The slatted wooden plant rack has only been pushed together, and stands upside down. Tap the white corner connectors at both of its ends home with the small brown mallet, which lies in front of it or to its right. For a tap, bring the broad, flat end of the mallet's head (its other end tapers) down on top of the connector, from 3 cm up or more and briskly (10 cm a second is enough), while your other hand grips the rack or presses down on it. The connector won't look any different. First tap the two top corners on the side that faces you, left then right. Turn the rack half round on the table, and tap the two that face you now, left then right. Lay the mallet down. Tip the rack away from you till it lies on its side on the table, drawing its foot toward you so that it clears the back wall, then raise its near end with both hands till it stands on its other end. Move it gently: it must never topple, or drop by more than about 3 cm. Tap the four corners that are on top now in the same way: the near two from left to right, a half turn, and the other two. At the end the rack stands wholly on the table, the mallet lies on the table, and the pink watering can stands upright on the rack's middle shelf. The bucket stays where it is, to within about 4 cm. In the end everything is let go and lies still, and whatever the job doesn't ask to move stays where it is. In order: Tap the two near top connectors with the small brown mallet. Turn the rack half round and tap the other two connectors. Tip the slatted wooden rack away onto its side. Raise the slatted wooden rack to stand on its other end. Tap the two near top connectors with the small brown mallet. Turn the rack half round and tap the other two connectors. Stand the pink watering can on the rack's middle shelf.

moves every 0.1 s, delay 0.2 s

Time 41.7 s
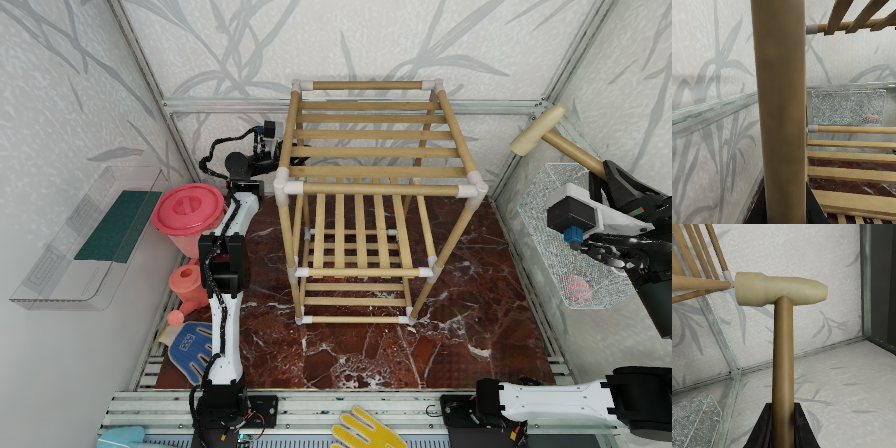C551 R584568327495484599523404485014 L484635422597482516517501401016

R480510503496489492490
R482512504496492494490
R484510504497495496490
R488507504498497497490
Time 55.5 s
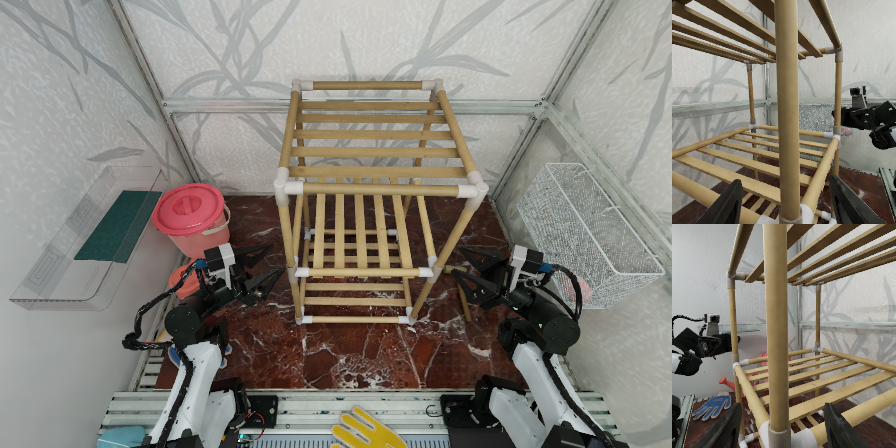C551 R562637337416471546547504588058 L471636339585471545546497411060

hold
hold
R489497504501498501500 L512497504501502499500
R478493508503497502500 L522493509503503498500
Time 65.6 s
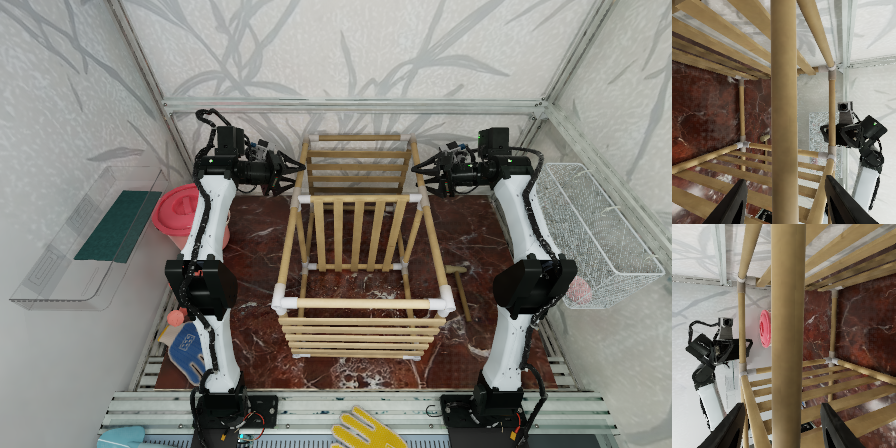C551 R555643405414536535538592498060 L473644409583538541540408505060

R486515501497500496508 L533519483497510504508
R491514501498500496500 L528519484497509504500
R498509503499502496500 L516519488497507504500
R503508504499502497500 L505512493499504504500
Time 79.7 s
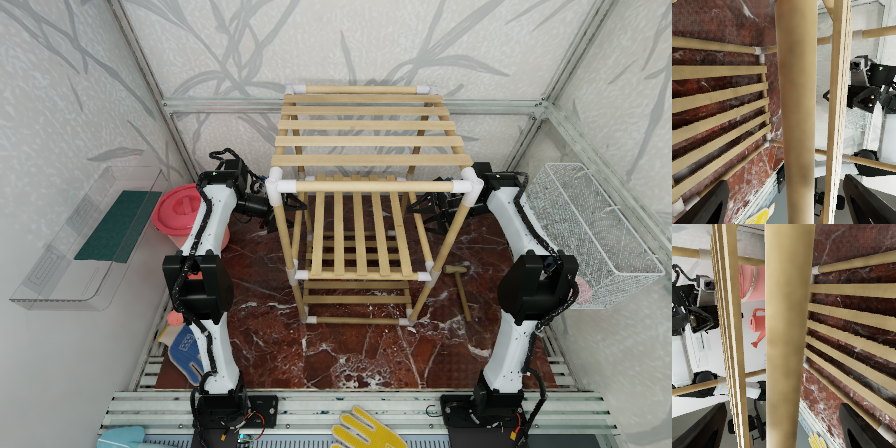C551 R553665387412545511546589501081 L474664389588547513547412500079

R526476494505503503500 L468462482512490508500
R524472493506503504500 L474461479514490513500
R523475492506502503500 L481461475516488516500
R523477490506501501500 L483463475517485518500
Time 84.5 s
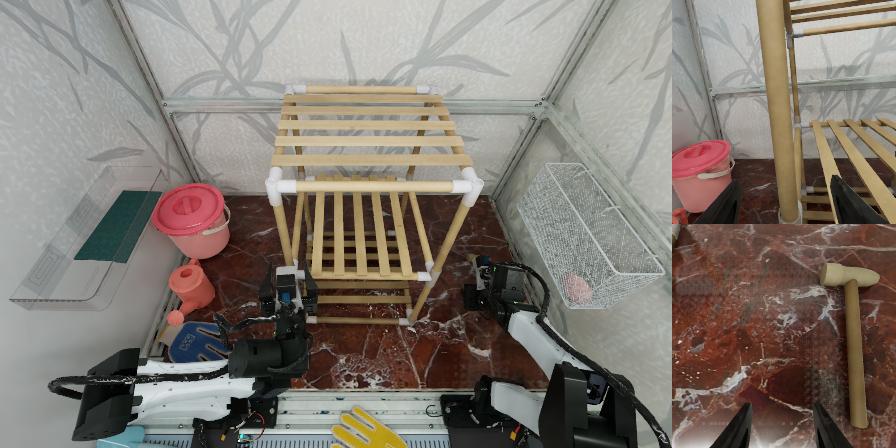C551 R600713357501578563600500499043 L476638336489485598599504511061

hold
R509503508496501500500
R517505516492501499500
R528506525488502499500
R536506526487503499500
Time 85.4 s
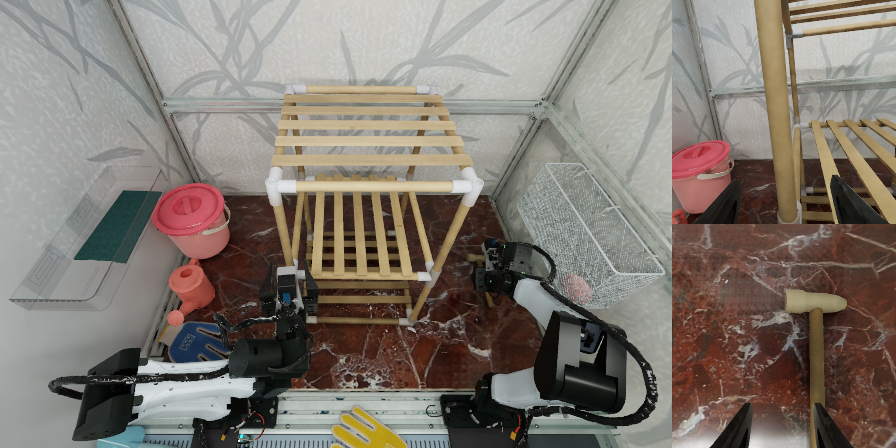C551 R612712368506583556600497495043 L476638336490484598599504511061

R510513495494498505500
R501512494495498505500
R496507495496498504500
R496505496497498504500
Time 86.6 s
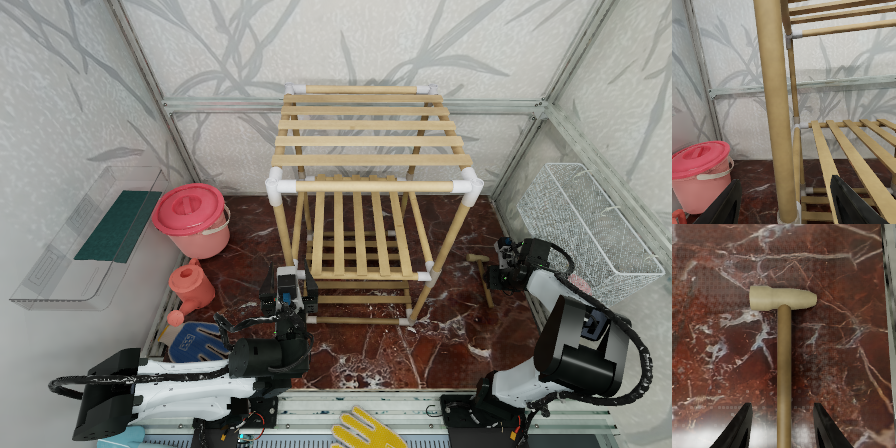C551 R620713368503586551600500494043 L476638336490484598599504511061

hold
R501511501 L498498510500496499500
R502523501 L496497519500491498500
R502530501 L496495524500489498500
R501533499 L498490523501490496500
R502527501 L498489519502492495500
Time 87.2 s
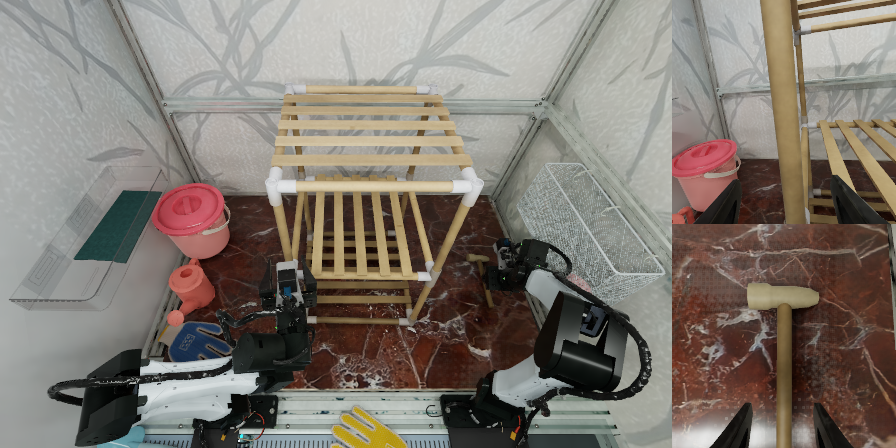C551 R620716368502586550600501494043 L474639340483485597598505518061

R503521504503500498500 L496488516502493494500
R503516504504500498500 L496489512502496494500
R502513503503500498500 L497489509502498495500
R501509501503500498500 L499491506502500496500
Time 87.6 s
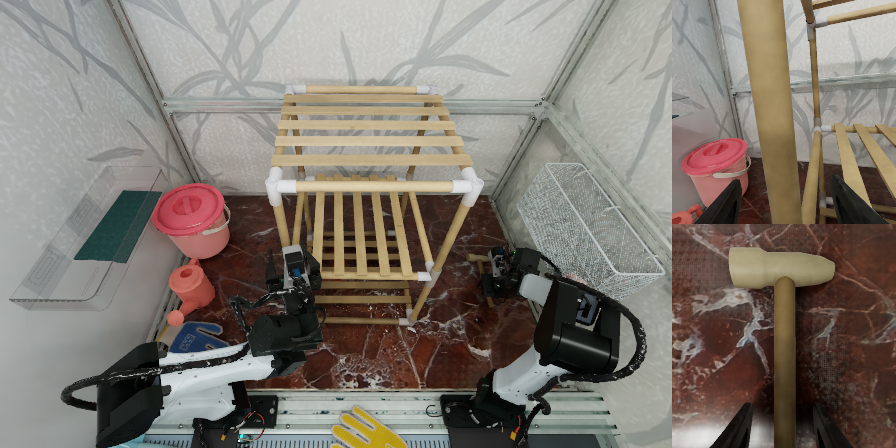C551 R620726368502587549600502494043 L473639348472485595596505529061

R500509499 L500491504502500497500
R499509496500500500460 L500490502502501497460
R499509495499500500460 L500490500502501496460
R499510493498500500480 L500490500501501496460
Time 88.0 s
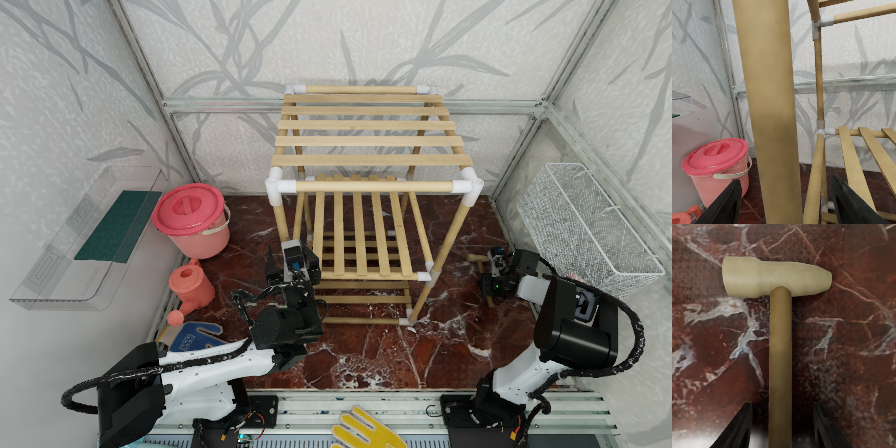C551 R621726370503585552600500494032 L473639349471485594595504530052

R499509492498501499487 L499490499501500496477
R499509492498501499487 L500489499501500499484
R499509492497501500487 L500490499501500500484
R499509492 L500490499501500500484
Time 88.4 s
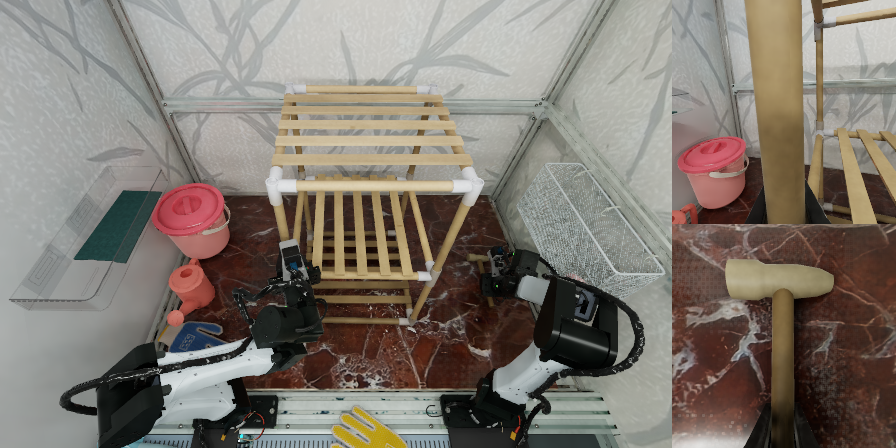C551 R620726370503585553600501494014 L473639350471485594596501530016

R496489493498500498490 L500491499
R493469493499500496490 L499492499
R485445491501499491490 L498494499
R478423495506497485490 L498496499
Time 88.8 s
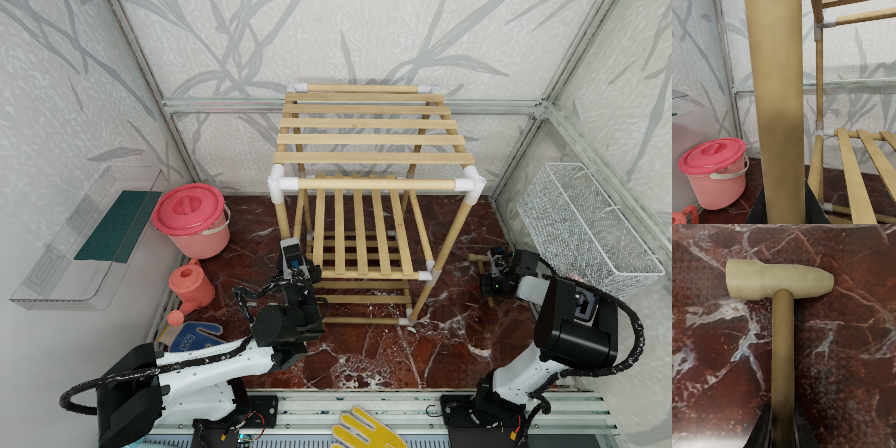C551 R620726369503585552600500494014 L473638350471485595595502530016

R474411497511496482490 L498496499
R475410494514497481490 L498497499
R479415488514499483490 L498497499
R482417486514500484490 L498498499
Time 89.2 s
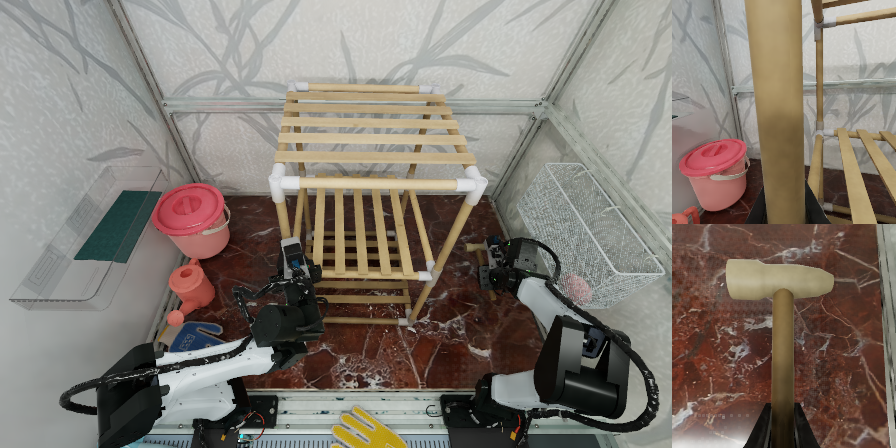C551 R612705368510580559599487501014 L473637349471485595595503530016

R486414487515499485490 L498498500
R488411487516499486490 L498498500
R490409486516497487490 L499498500
R490409485516496487490 L499498500
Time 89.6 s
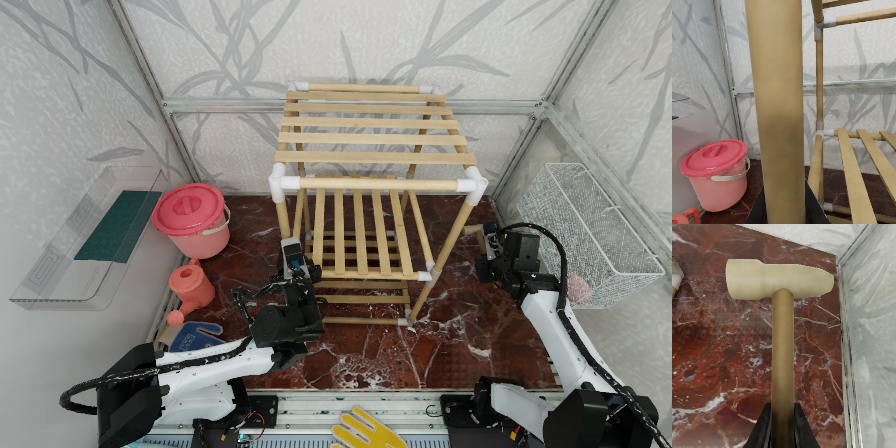C551 R603677365517567572596471504014 L473637349471485595595503530016

R490409484516495487490 L499498500
R489410482516494487490
R489410481517494487490
R488409479518494486490
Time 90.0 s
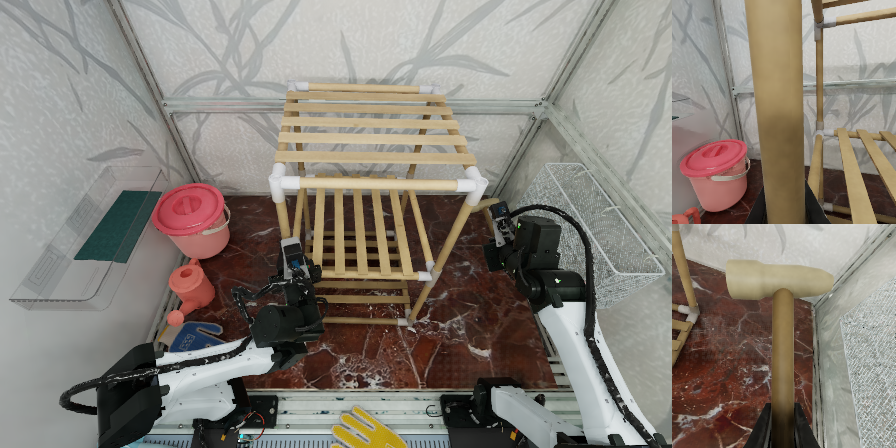C551 R598653363518554582592461505014 L473637349471485595595503530016

R487410478520495486490
R486409477521495487490 L499498500
R486411476522496488490
R485410475522497488490
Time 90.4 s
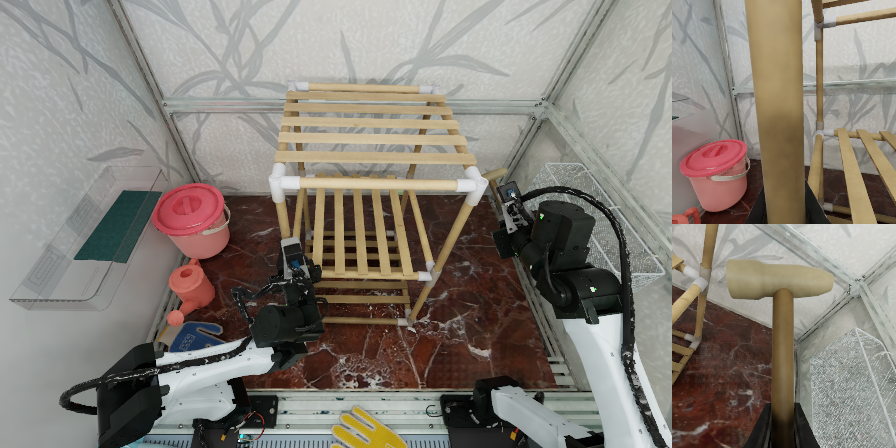C551 R592627359514537592586449507014 L473637349471485595595503530016

R480414476522496488490
R478415476522496488490
R471422478521495488490
R464427482521494487490
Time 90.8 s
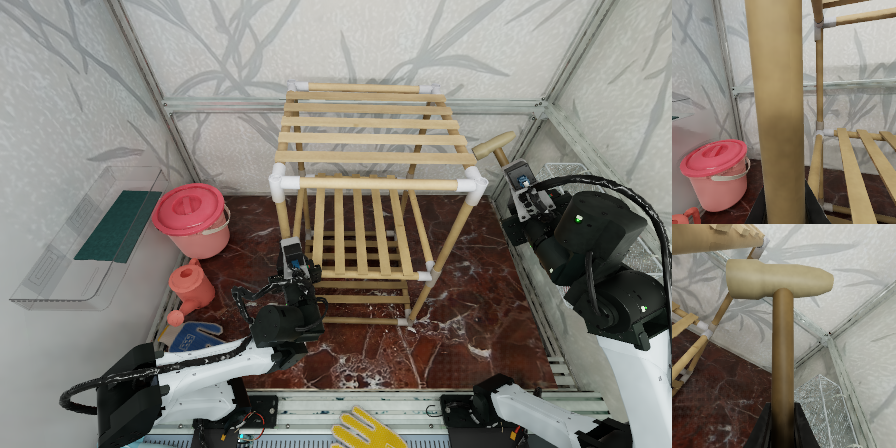C551 R582600352506515599578438505014 L473637349471485594595503530016

R455435484519493486490
R451440485519493485490
R447446485518494485490
R446452486517495486490
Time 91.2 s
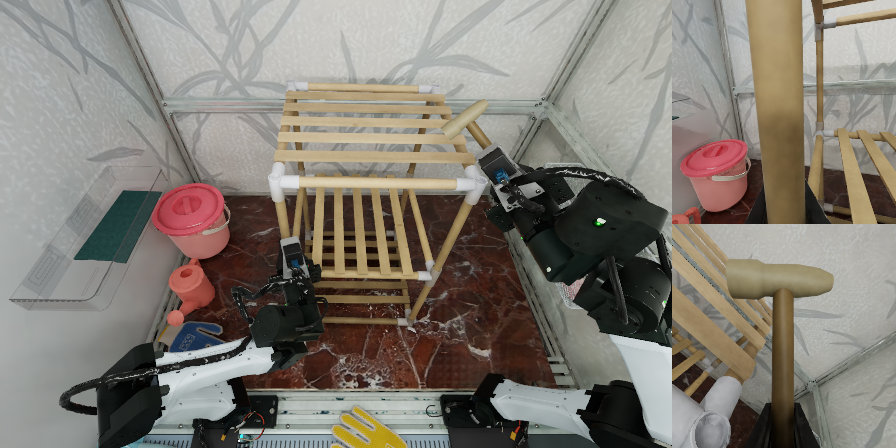C551 R562583348490500599566425507014 L473637349471485594595503530016

R443459487515497485490
R445461485515497486490
R445464483516498487490
R444470484515498487490
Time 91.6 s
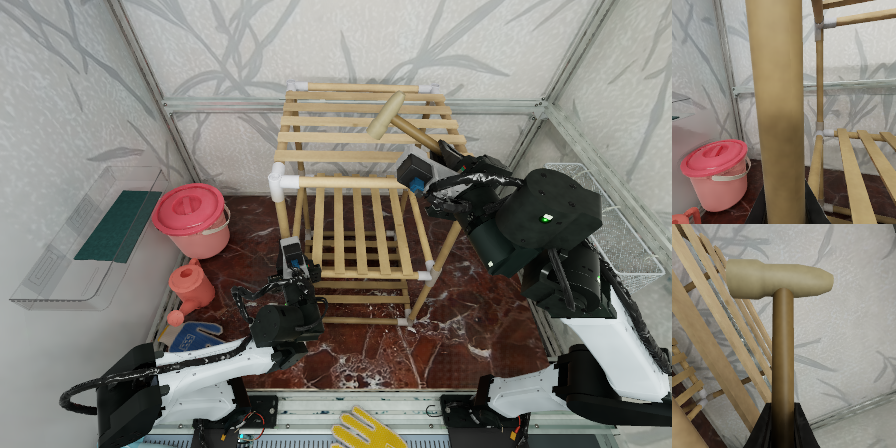C551 R531574347474492596542410504014 L473637349471485594595503530016

R447477485514499488490
R451481485514499490490
R465487486512500493490
R476488487510500496490
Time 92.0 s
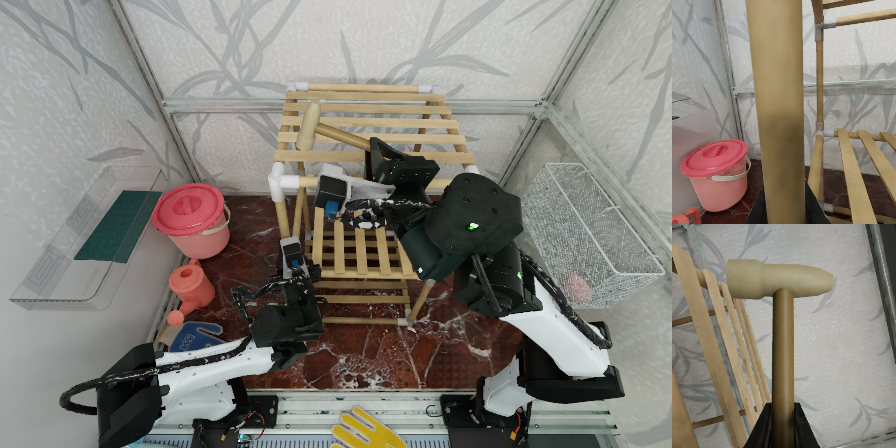C551 R509573344466488593525403496014 L473637349471485594595503530016

R495483490508501502490
R506481493505502506490
R512482495503502507490
R512483495502502508490
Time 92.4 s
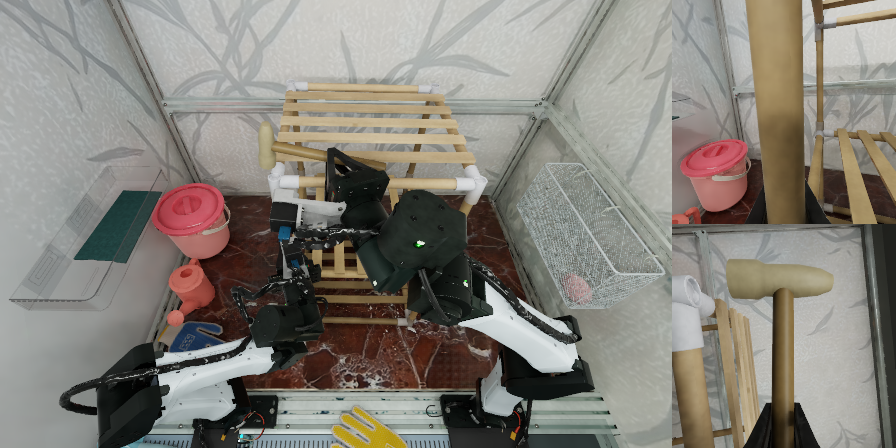C551 R498575341463484592513402488014 L473637349471485594595503530016

R511485495501501507490
R511485495501501507490
R510487495501500507490
R509489497501500506490
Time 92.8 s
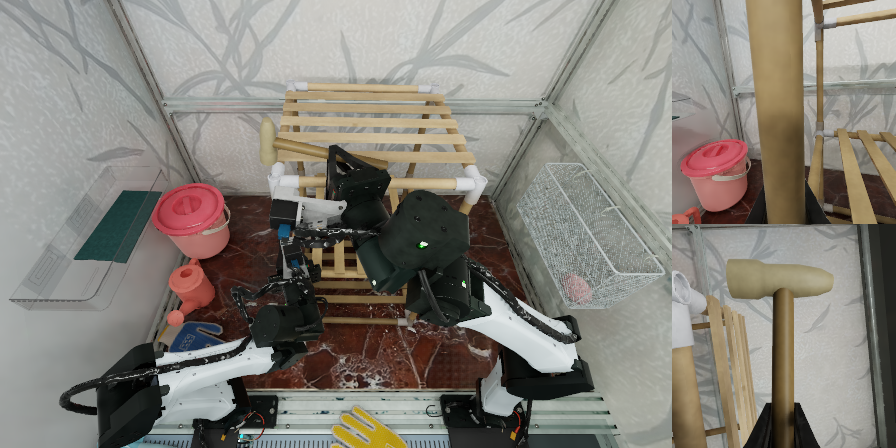C551 R498573341464483592514402487014 L473637349471485594595503530016

R507492498501500504490
R506495498
R505497498
R505498499
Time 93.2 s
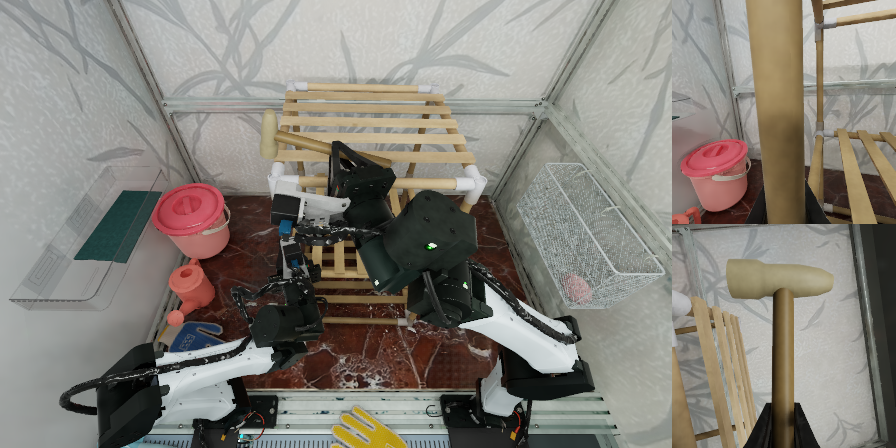C551 R499571341465480592519403486014 L473637349471485594595503530016

R504499499
hold
R498502501
R496503501
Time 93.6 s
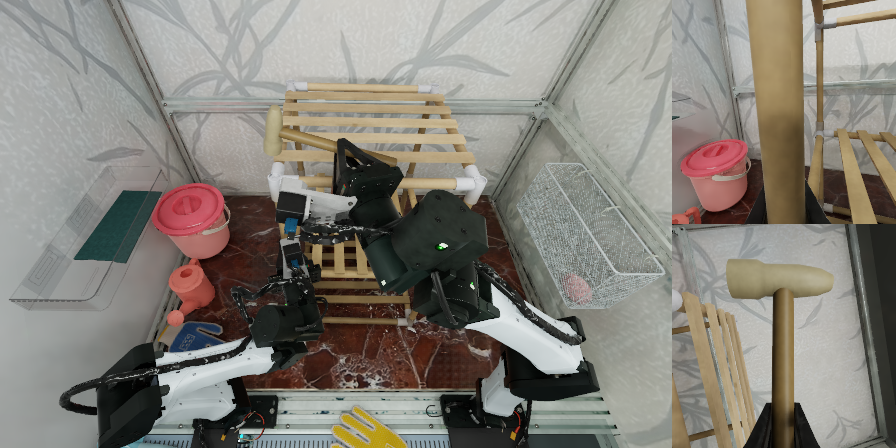C551 R501570340466479592520403486014 L473637349471485594595503530016

R496503501
R496503501
R497503501
R497503501
R497503501
R497503501
R497502501
R497502501
R498502501
R498501501
R496502502
R494503503500501501490
R487535504495500480490
R482567505490500459490
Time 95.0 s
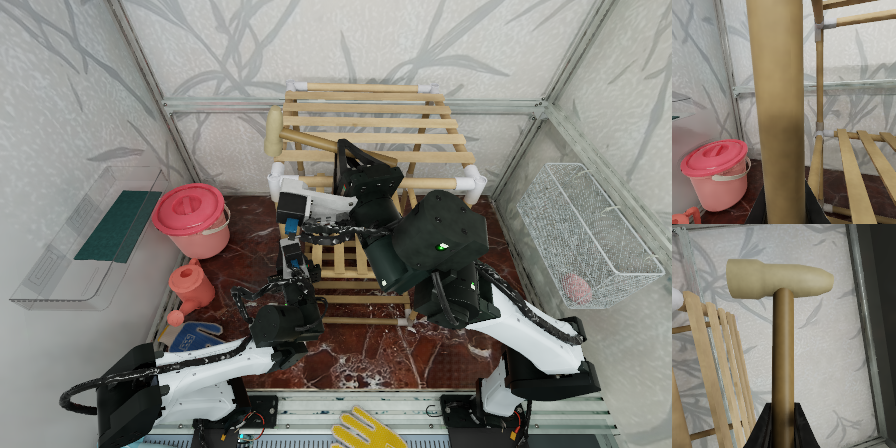C551 R501570340466480592519403486014 L473637349471485594595502530016

R486567504490500459490
R491555502492500467490
R501503500500500499490
R507464499507501524490
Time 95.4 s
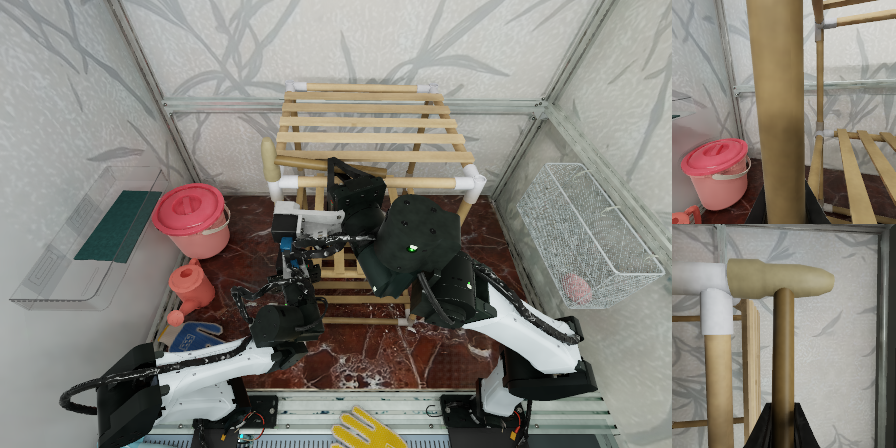C551 R498579341462491592502400491014 L473637349470485594595502530016

R520465499505503522490
R535466498503504519490
R557476497500506511490
R576480497498508506490
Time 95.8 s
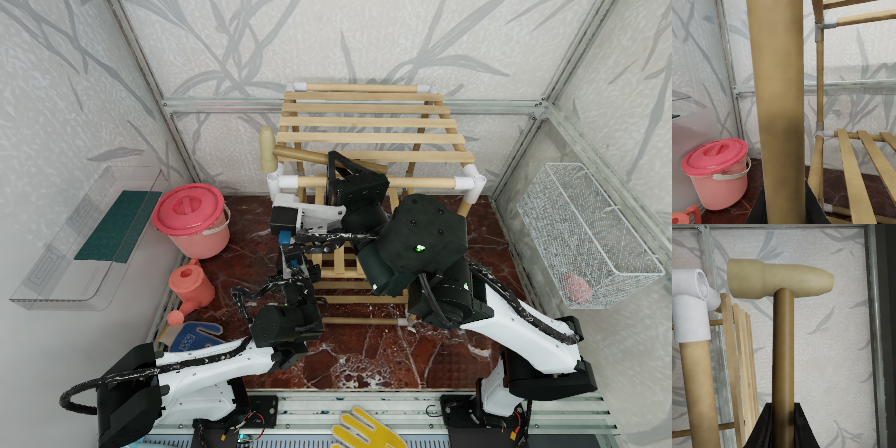C551 R498575341463485592511401488014 L473637349470485594595502530016

R590480496497509505490
R593484496496510504490
R587493496495510502490
R577502498495510499490
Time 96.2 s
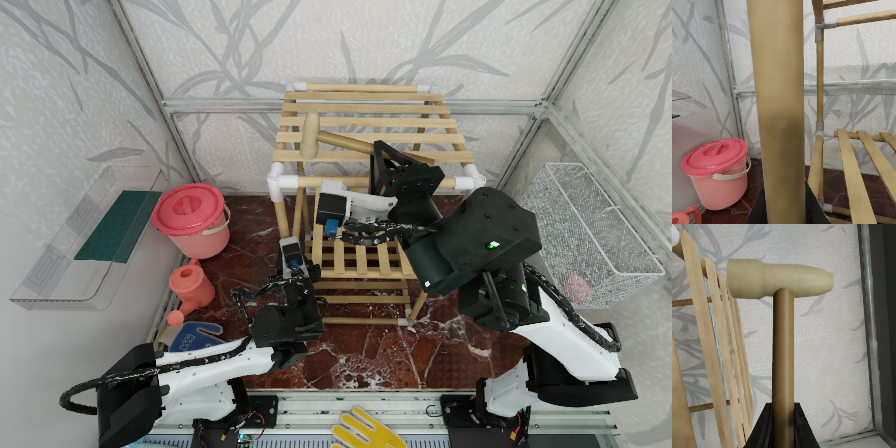C551 R518569339469483594515402488014 L473637349470485594595502530016

R571508499495510497490
R569510498495510497490
R571509496496510498490
R573507494496510499490
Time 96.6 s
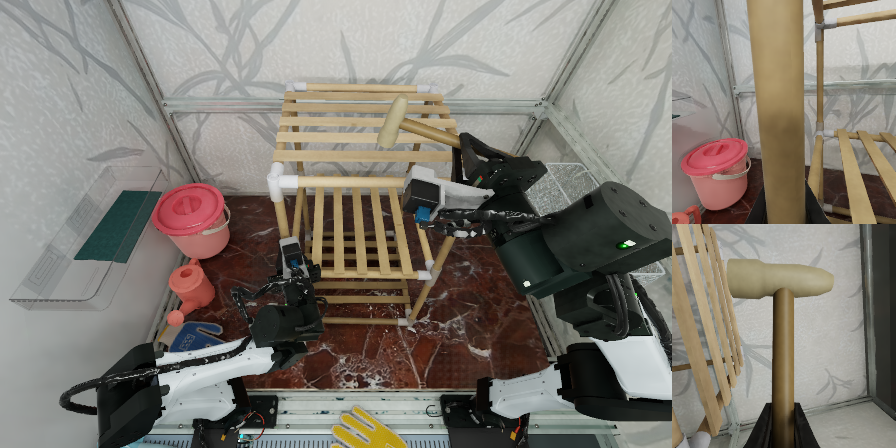C551 R543566337478485596515402489014 L473637349470485594595502530016

R567507492497510500490
R557506491498508500490
R544506491498506500490
R537505491499505500490
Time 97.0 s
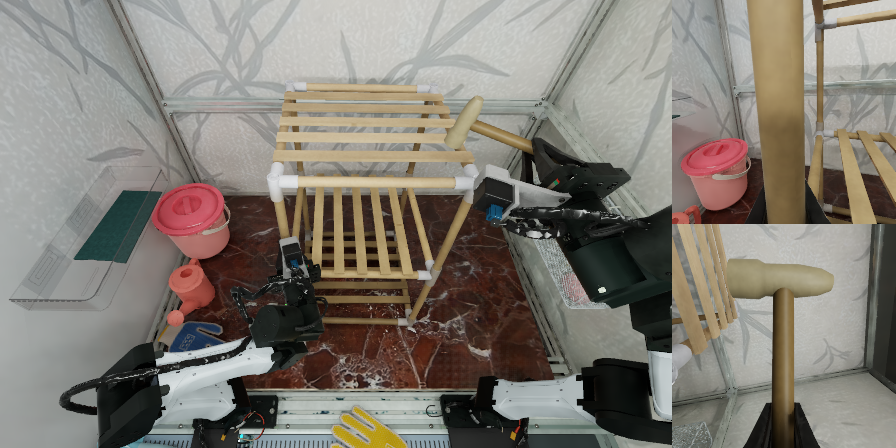C551 R569567335491487599514402489014 L473637349470485594595502530016

R521504494
R508504497
R501503499
R500502499
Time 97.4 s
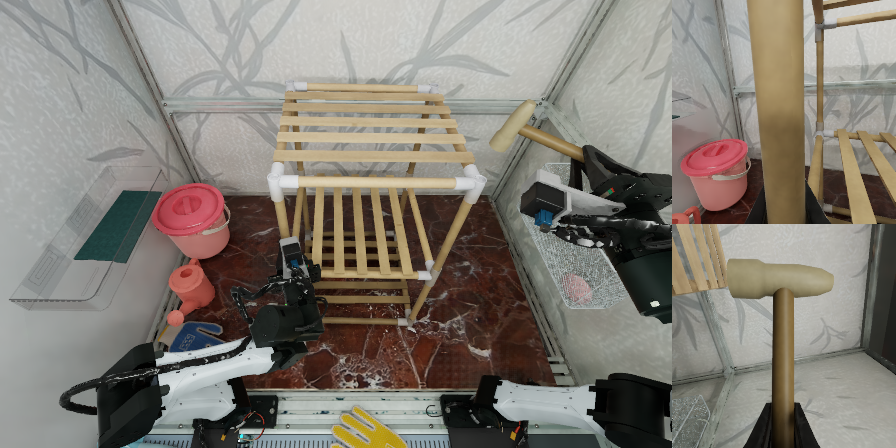C551 R579567332496487599513402488014 L473637349470485594595502530016

hold
hold
hold
hold
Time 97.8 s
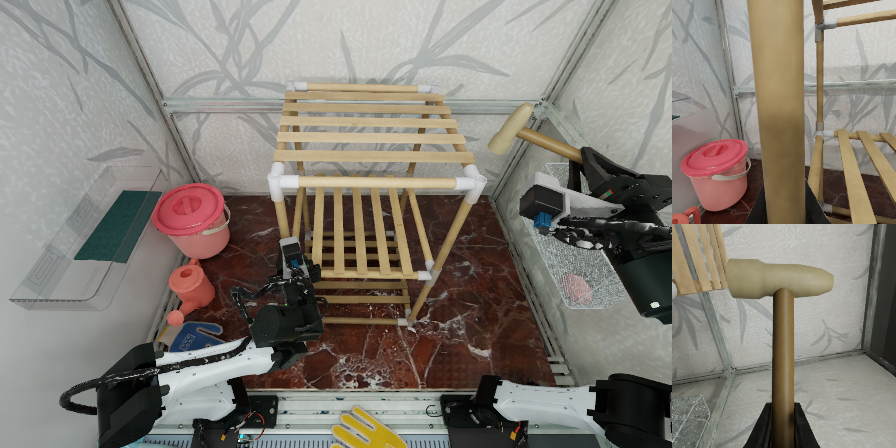C551 R579568332495488599513401488014 L473637349470485594595502530016

R502500499
R502500499
hold
hold
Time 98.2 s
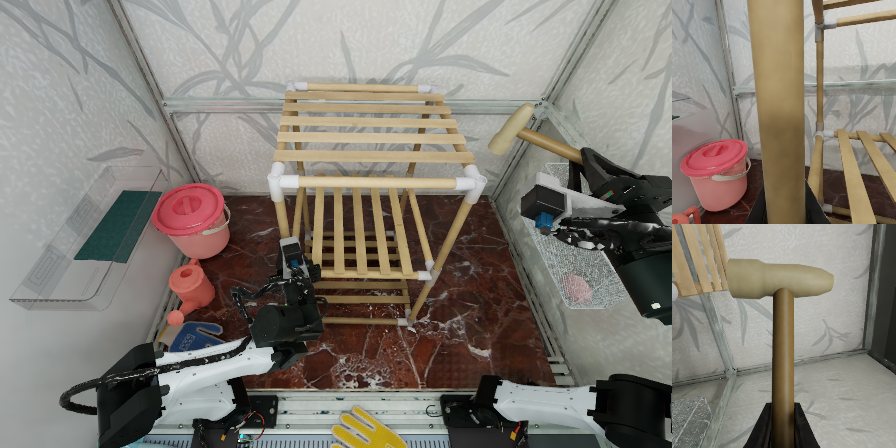C551 R579568332495488599514402488014 L473637349471485594595502530016

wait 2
R498500502
R496500504
R496535504488501481490
R495571503475501462490
R496571502475500461490
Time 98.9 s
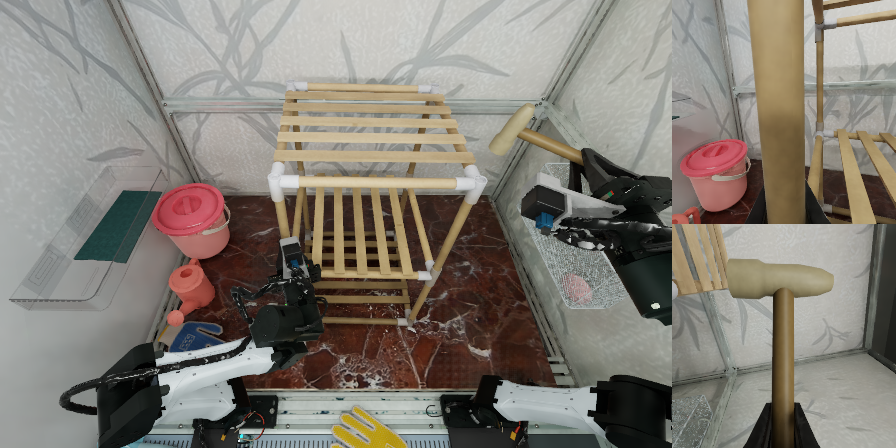C551 R579568332496489599513401489014 L473637349471485594595502530016

R500557500480501468490
R500499501500501498490
R497458503515501520490 L498502500
R495454504515501519490 L494502501499501499490
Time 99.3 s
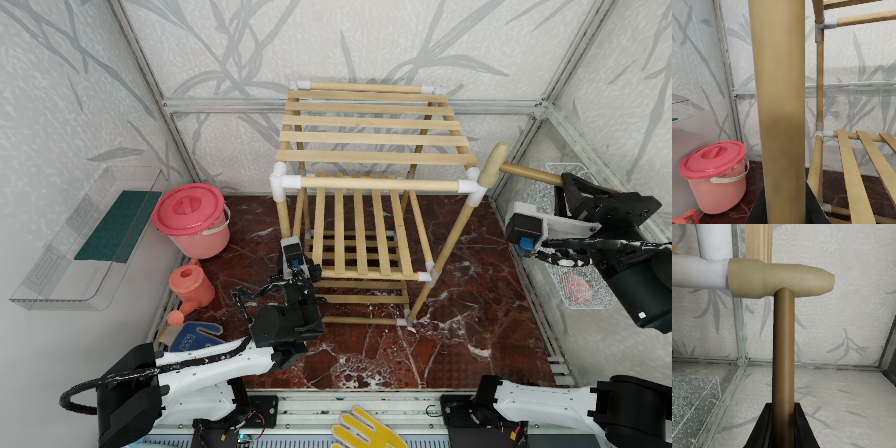C551 R580579332495502600496400502014 L474636349472484595596503529016

R497454502513501516490 L490502502499503499490
R499468500508501509490 L484502504499506499490
R500482500504501504490 L481503505499509500490
R500492501 L477506509499514499490
